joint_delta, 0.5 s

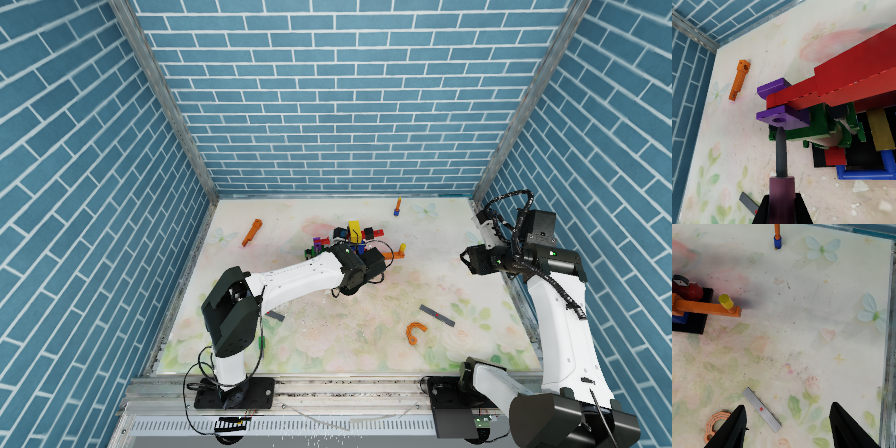R joints -15 61 67 -60 -18 -22, 274 -321 257, 60 14 -78, 23 -97 0, 54. L joints -57 106 87 -71 -53 -50, 299 88 185, 67 43 -60, 9 -85 -51, 14. Camera -123 35 861, 64 0 -77, 0 -100 -1

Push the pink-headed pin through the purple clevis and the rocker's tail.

R500500500500500500501 L500501508500499501486
